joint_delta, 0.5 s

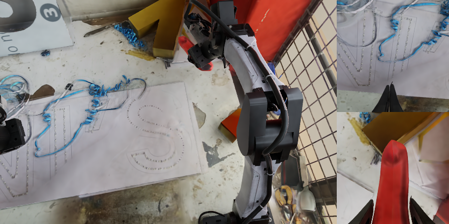R joints -2 122 102 -44 -16 -27, 519 -203 178, 45 26 -86, 49 -87 -1, 48. L joints 19 85 76 -68 7 8, 292 312 239, 26 -4 -97, 17 -98 8, 0. Camera 48 -37 873, 38 -6 -92, -15 -99 0

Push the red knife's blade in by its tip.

R490673724475581639472
